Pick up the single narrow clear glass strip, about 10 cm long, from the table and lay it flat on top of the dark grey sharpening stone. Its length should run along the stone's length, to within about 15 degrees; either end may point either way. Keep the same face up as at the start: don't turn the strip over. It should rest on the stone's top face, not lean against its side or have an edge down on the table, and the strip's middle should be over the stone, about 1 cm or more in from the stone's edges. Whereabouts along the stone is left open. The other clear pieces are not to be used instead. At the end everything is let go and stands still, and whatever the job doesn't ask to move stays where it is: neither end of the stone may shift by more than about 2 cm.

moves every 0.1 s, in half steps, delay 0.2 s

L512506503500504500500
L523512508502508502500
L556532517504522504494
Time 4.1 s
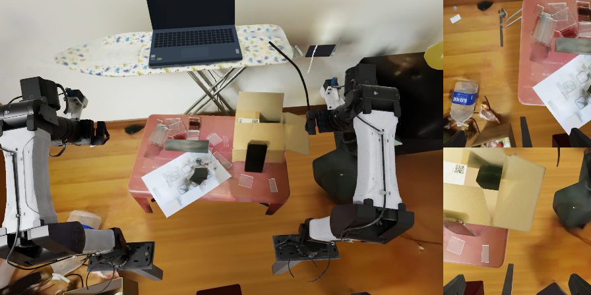C555 R576640368497588547600500507095 L402639356499588547600499504095

L581544527509536507494
L608550534517558511490
L617550546525572514493
L617550552532586515490
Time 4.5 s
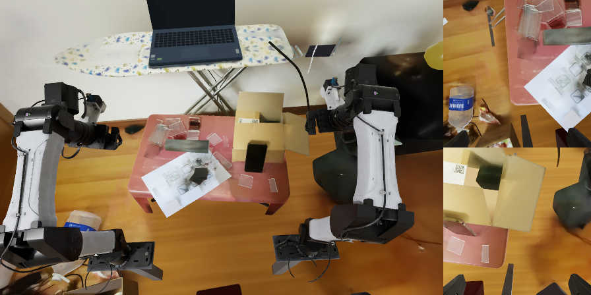C555 R576640368497588547600500507095 L412646358505589545599500489088

L616546556535594515494
L614538556537600513492
L616536556537606513494
L617540554533608511492
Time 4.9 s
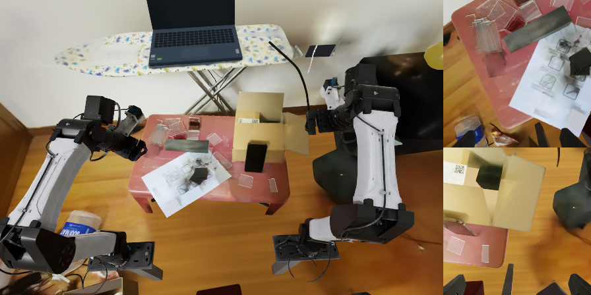C555 R576640368497588547600500507095 L430658362519587546585509449077

L617548548531610513495
L618550542531612511492
L618550538531614511494
L620552535529614509492
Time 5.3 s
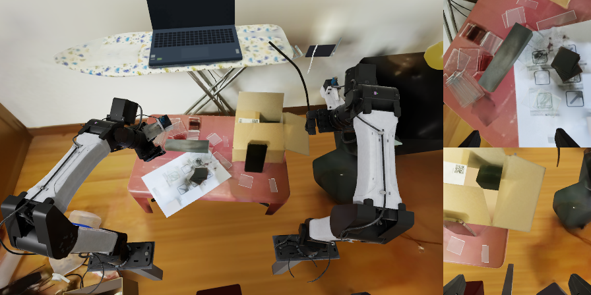C555 R576640368497588547600500507095 L447667369536584542548522415068

L624550537531614509494
L630546540533614507490
L636552538533614505493
L634560534527604506492
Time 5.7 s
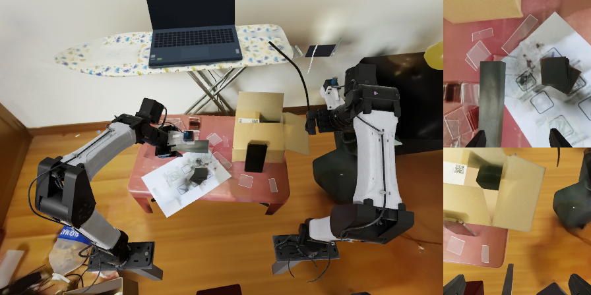C555 R576640368497588547600500507095 L466681375549584523487533406056

L627568529522592504495
L610564520514568503500
L596560513508548499500
L573548507502528498500
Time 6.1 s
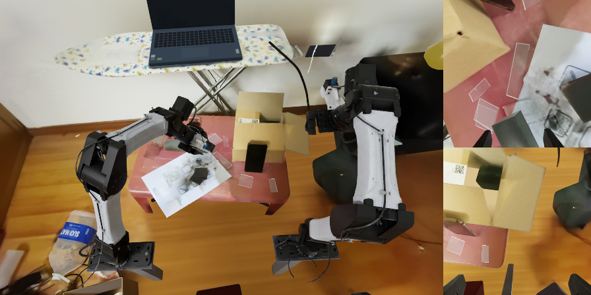C555 R576640368497588547600500507095 L484692382552585510449540424048

L559538507500516496500
L538524503498508496500
L526512504497504494500
L516504501498504496500
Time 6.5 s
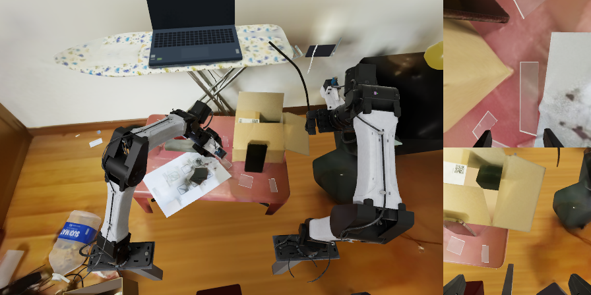C555 R576640368497588547600500507095 L495700384551586505437542434048

L514502499
L512502497
L510506495496502496500
L510506495496502496500
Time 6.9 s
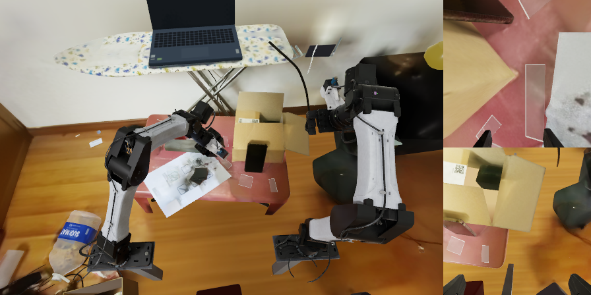C555 R576640368497588547600500507095 L496701385552585506437543435048

L509506493496502496500
L507508491494502499500
L507508491494502499500
L507508489494502499500
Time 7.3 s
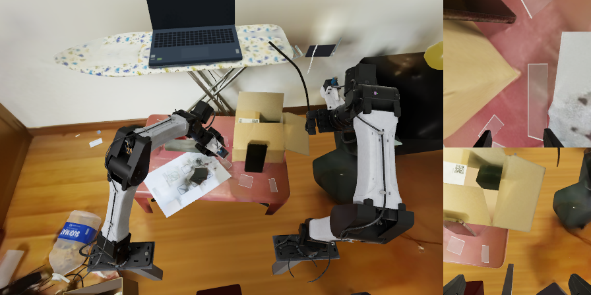C555 R576640368497588547600500507095 L496700385552585506437544436048

L507508489494502499500
L507508489494502499500
L507508489492502499500
L505508491492502499500
L505508491494502499500
L505506491494502499500
L505504491494502499500
L505504491494502499500
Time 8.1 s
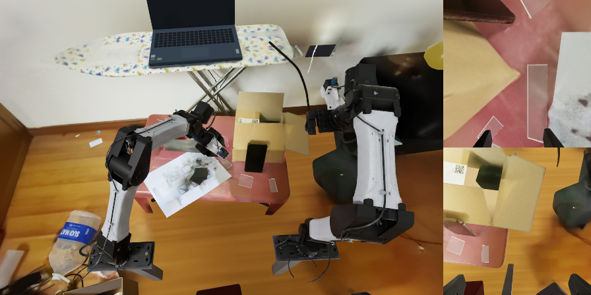C555 R576640368497588547600500507095 L497701385552585506437543436048

L505504491494502499500
L505504491494502499500
L505504491494502497500
L505502491494502497500
L503500494
L504500496
L504500496
